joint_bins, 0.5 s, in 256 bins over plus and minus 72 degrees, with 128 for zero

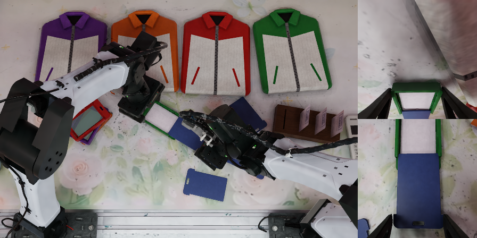R joints 47 87 33 -5 -6 -8, 210 -56 21, 28 44 -85, 84 -54 -1, 67. L joints -30 117 78 -51 12 -89, 301 90 19, -10 -18 -98, 86 -51 0, 66. Camera 1 -2 872, 30 1 -95, 0 -100 -1

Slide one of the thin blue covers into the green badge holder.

131 142 144 124 130 130 176 128 128 128 128 128 128 155
